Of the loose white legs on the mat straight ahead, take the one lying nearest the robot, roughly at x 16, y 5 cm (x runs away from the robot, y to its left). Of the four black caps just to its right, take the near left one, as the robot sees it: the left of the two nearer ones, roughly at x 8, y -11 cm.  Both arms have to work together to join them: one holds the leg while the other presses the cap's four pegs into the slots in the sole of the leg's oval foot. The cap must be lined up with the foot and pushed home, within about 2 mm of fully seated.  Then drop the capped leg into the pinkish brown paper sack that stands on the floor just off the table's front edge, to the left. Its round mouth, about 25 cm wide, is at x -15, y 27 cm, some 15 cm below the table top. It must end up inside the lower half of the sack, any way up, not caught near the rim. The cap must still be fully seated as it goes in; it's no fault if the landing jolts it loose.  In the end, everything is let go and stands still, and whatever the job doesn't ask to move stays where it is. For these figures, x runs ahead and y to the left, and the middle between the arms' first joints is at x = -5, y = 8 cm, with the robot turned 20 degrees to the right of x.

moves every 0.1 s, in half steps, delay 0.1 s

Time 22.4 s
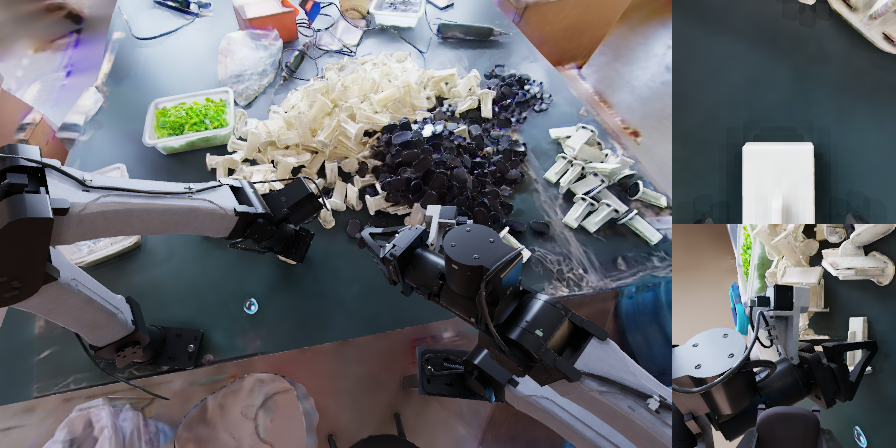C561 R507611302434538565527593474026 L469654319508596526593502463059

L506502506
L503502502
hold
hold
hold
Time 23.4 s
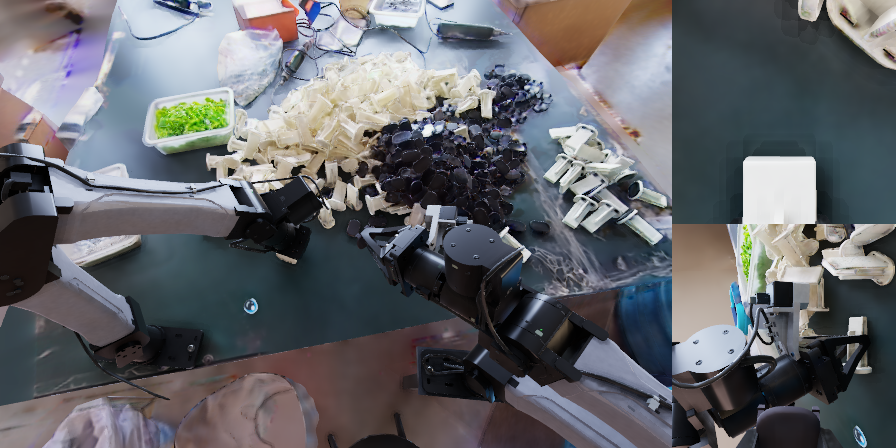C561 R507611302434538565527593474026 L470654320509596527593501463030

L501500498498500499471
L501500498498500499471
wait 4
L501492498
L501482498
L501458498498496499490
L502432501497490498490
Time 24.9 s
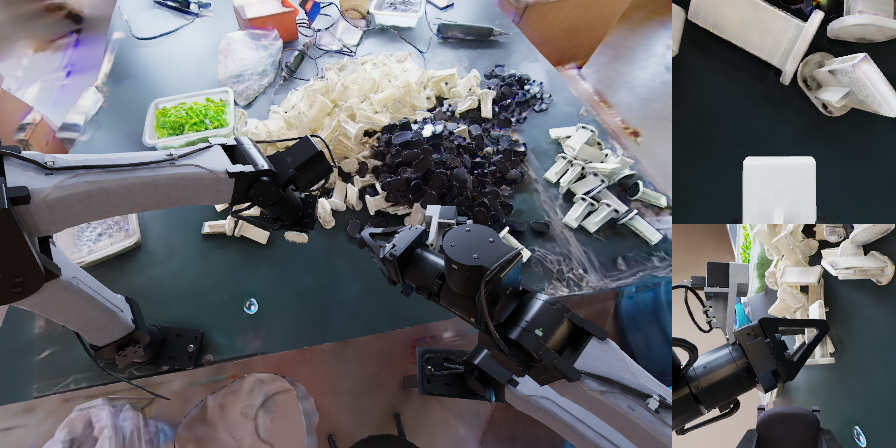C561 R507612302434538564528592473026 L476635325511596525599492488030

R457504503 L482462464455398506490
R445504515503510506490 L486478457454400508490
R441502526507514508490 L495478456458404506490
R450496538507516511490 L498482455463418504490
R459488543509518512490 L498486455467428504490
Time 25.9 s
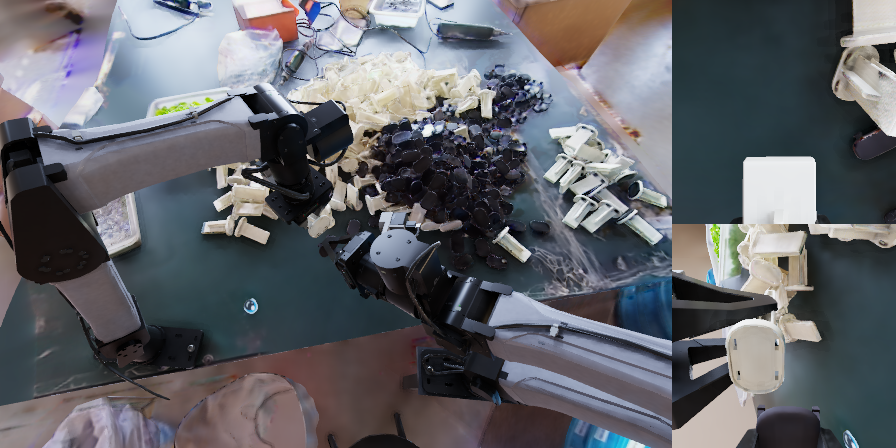C561 R491621304434544561533590471026 L481627320506600499572496570030

R500474516507510508490 L489490480492498507490
R501478514505510507490 L488490481492500507490
R501478514505510507490 L489490482493500508490
R500480512505508507490 L490492485494500506490
R500484507503504506490 L492496486494500506490
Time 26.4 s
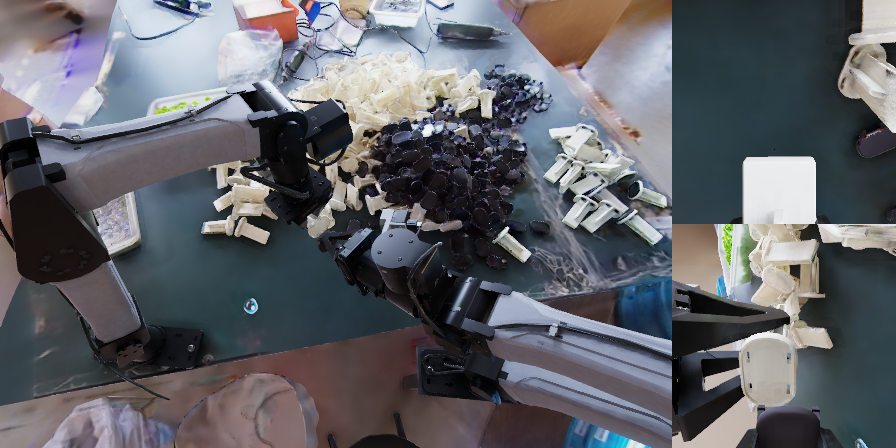C561 R491619305434541563530591472026 L480626319505600498570498571030

R500488504 L493500489
R499494502 L497500494
R500496500
hold
hold
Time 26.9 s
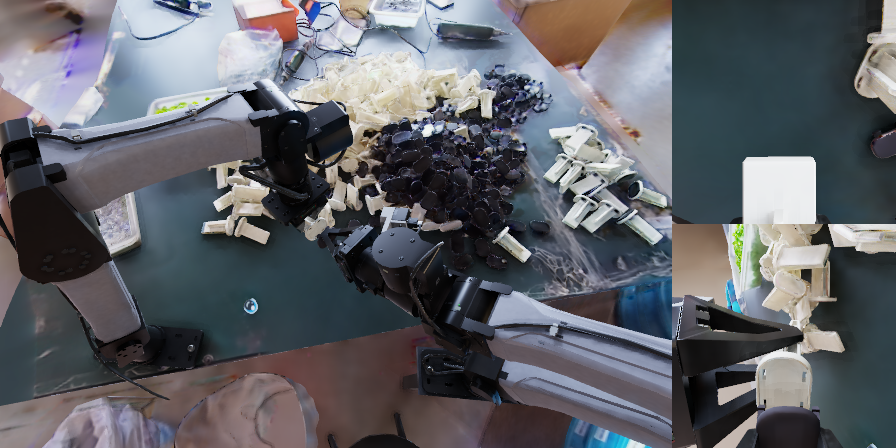C561 R491618306434539565528592473026 L479626317502600495570502571030

hold
R497502505
R492502509497498501490
R492502507
R489504507496498502490
R488506509495496504490
R491506508495496504490
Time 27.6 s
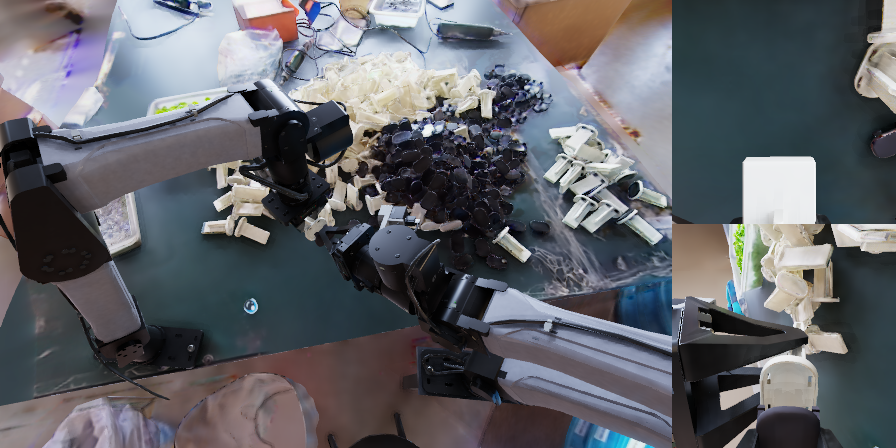C561 R490618307435539565527592472026 L479626317502600495570502571030

R489504507495496504490
R485502505495494504490
R486504504496494502490
R489506503496494502490
R491504499496494502490
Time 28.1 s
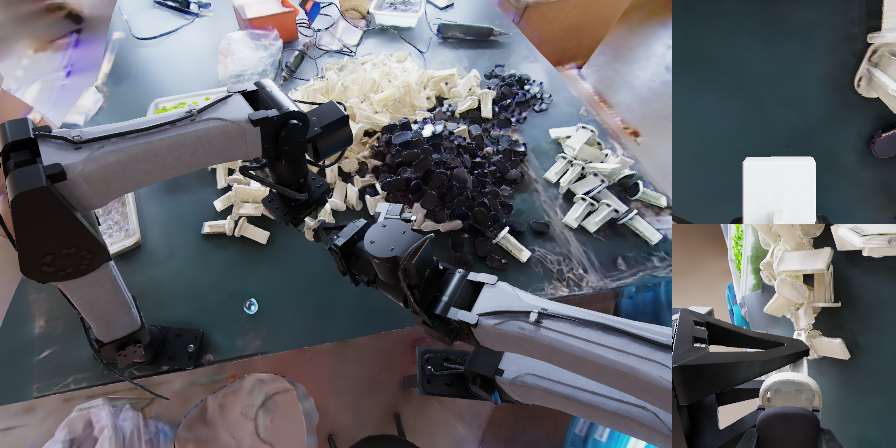C561 R489618309435539565526592471026 L479626317502600495570502571030

R494504499496494502490
R494504499497494501490
R494504499
R495504497
R497502498
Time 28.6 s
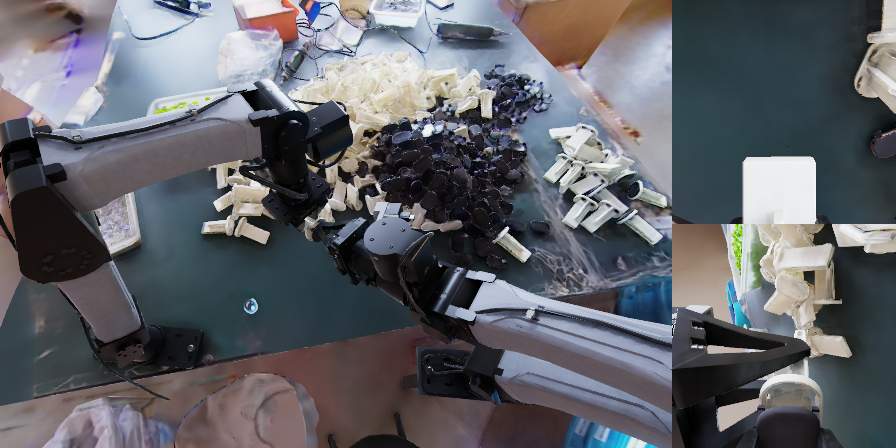C561 R488619309434539564526592471026 L479626317502600495570502571029

hold
hold
hold
hold
R498502503
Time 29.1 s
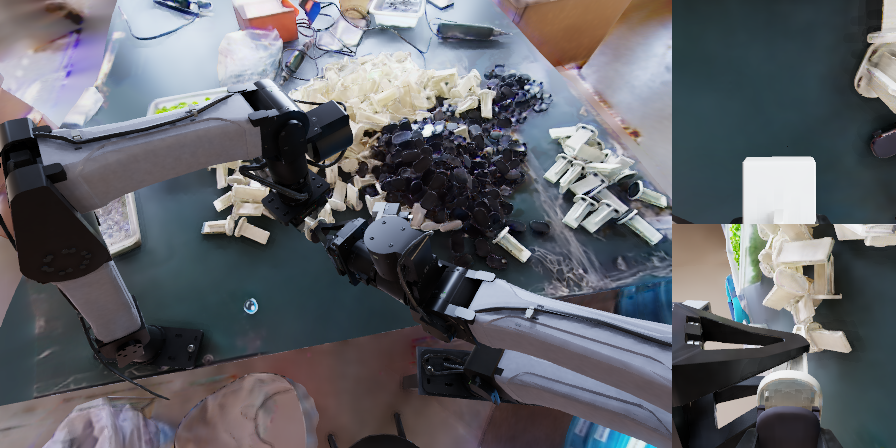C561 R487619309432539562526592470026 L479626317502600495570502571029

R496504507
R494506510
R492504509
R488506509
R485506510
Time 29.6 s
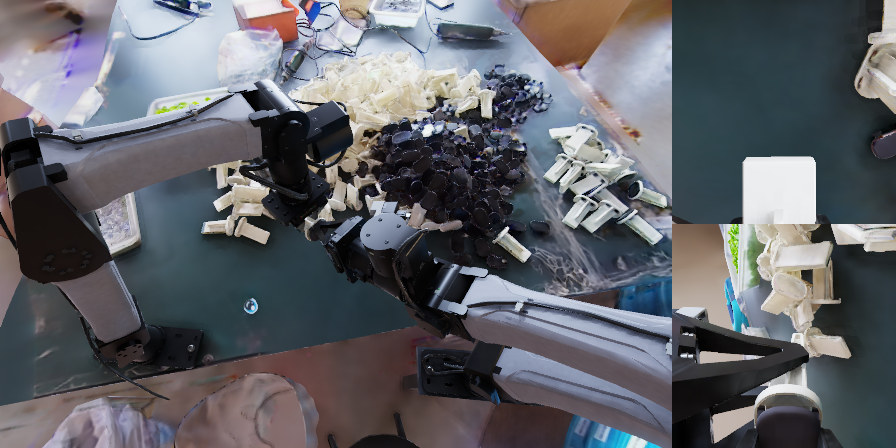C561 R487620311433540563526592470026 L479626317502600495570502571029

R484506512
R481508512 L507498495
R480508514 L509496492499502495490
R479508513 L509496492
R484506507 L514496487495502493490
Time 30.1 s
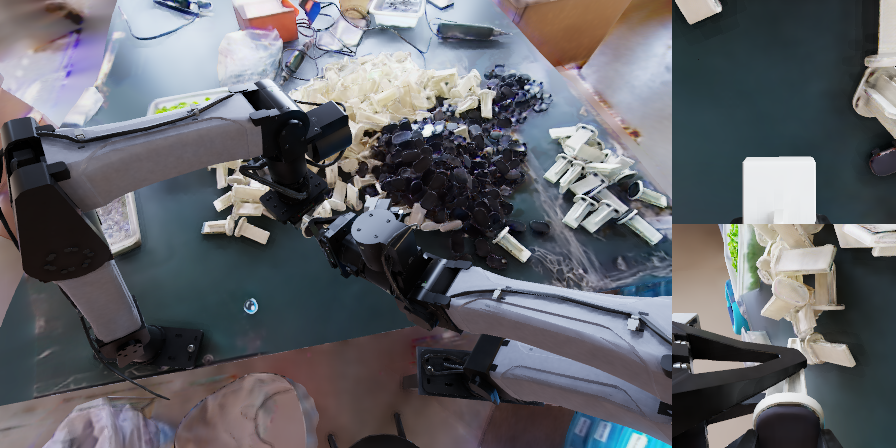C561 R484621314433539564525592470026 L477627320498600499570502572029

R489506503 L520496481494502490490
R499502495 L525496477493504489490
R502500489 L525496477493504489490
R506498485 L525496477493504489490
R506498485 L525496477493504489490
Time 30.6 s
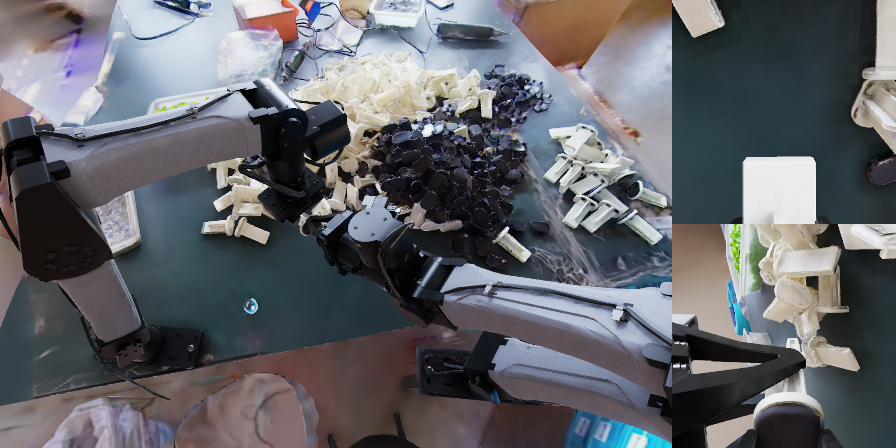C561 R483621314433539564525592470026 L476627320497600500569502572029

R510498483 L524496479493504489490
R513496482 L522496482494502490490
R513494482 L519496483496502491490
R510496483 L517496487497502494490
R505496487 L510496490499502495490
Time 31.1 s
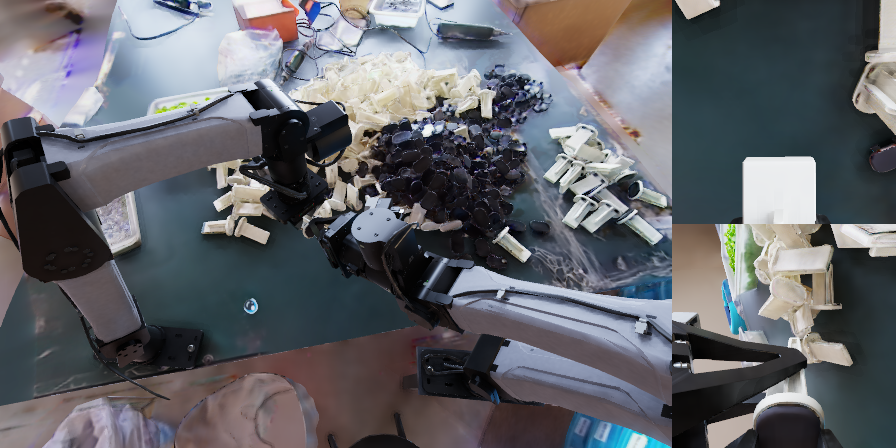C561 R485621313434541563527591469026 L478627319500600497570502571029

R503496490 L508496493
R503496490 L507496492
R502496489 L507496492
R502496489 L507496492
R503496490 L506496494
R503496490 L506496494
R502496489502498504534 L506496494
R502496489502498504534 L506496494
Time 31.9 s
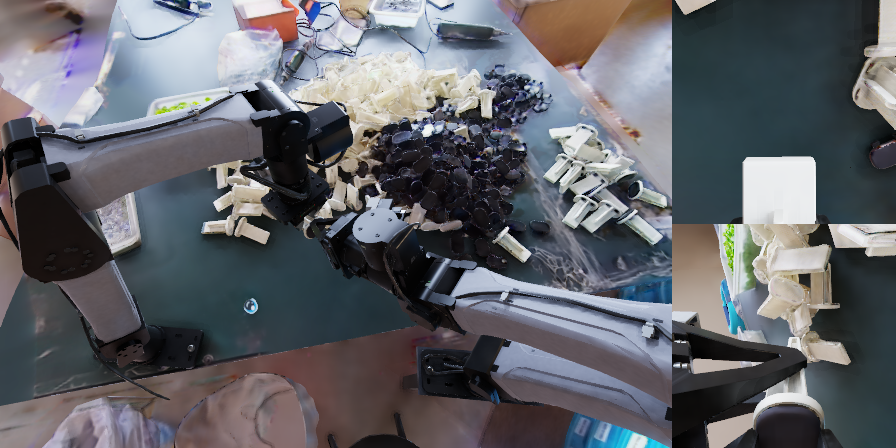C561 R485620313434540563526591469032 L478627318500600497570502571029

R502504492502498501522 L505496496
R503512495 L497498501
R501506498 L484498507501498505490
R501506498 L484498507501498505490
R506504497 L484498507503498506490
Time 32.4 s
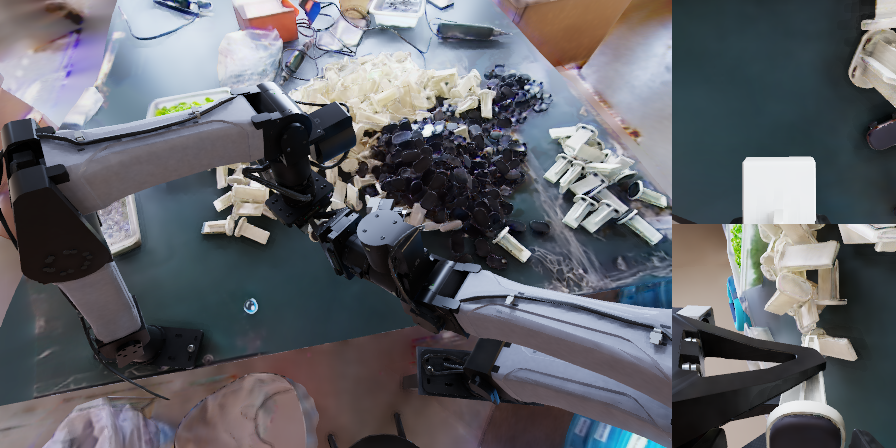C561 R485619312432539563525592470059 L481626317505600495571500570029

R508502493 L484498507503498506490
R519498483 L475498504503502506490
R527492477 L465500501504504505490
R540490463 L444502477506520506490
R551492456495502493500 L427506458508536507490
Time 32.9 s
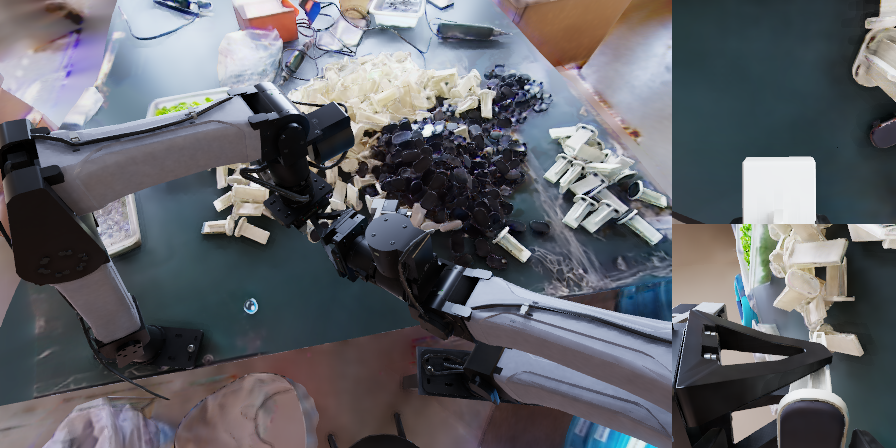C561 R487616310431535563523593473059 L479626315505600495572500570029

R554496455493504492500 L428512424510564506490
R558516455490504485500 L442514404515584502490
R553540461484506479500 L460518389519598499490
R550552466482506478500 L473520390519602499490
R539554476482506478500 L483526393517602498490
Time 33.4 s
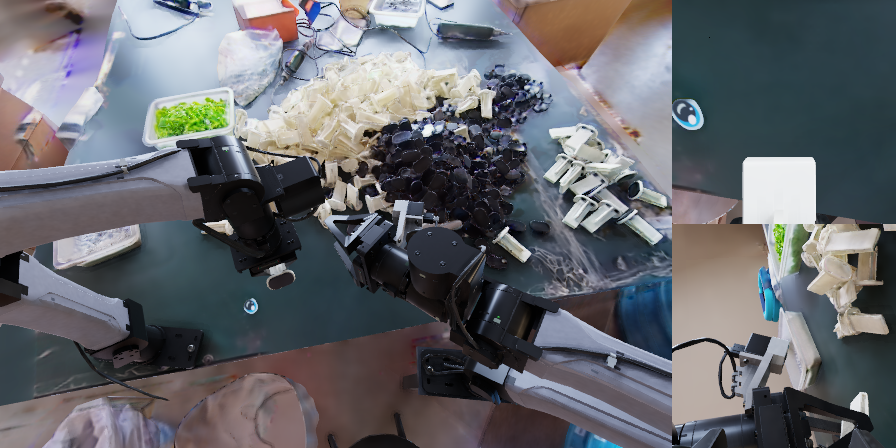C561 R495606301428528563518596478059 L466628290500600495597501525029

R532552484484506479500 L485530394517602498490
R524550491485506482500 L480534394515600497490
R520546493487506483500 L480534394515600495490
R516540496487506486500 L480538394515598495490
R514536496489506487500 L479544393513596494490
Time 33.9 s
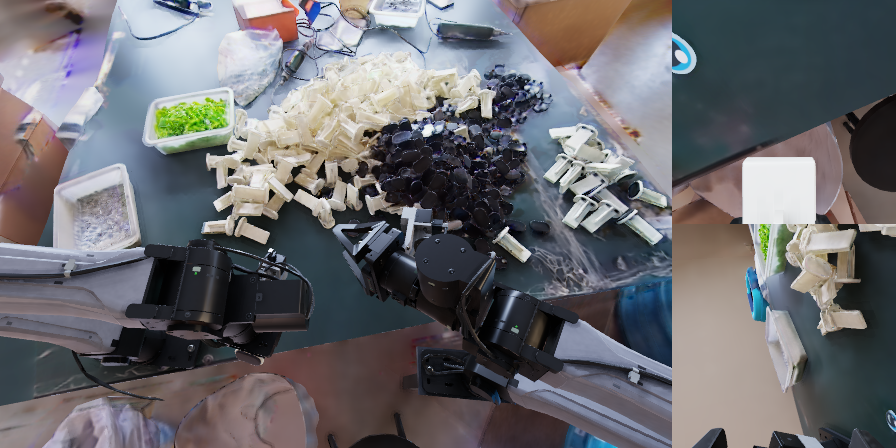C561 R497608300429532563521595475059 L461633264499600497593500464029

R514534496490506490500 L471552393511596493490
R514532496490506490500 L467558393508596493490
R513530498492506491500 L459568398507592492490
R510524499493504492500 L458578400505590491490
R507516500496502495500 L454596416506578494490
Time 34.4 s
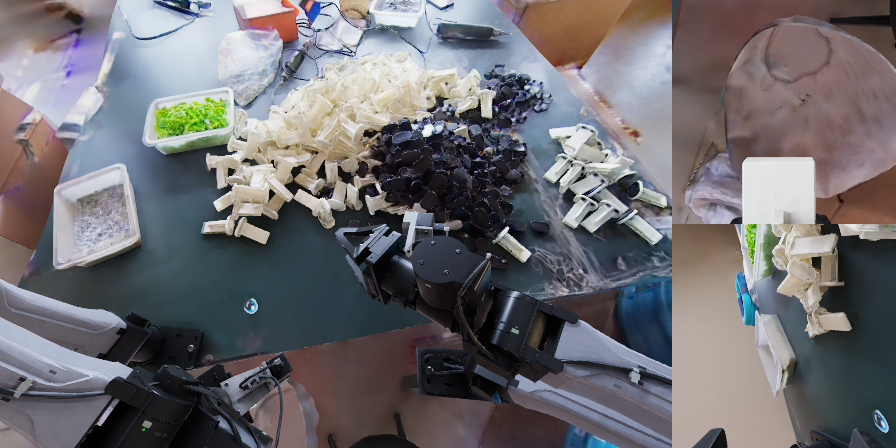C561 R498611299432537563524593472059 L451643238498600499551500414029

R504508500 L455608426505566496490
L468608447501548494490
L481604461500536493490
L496590475498522492490
L504580481496514491490
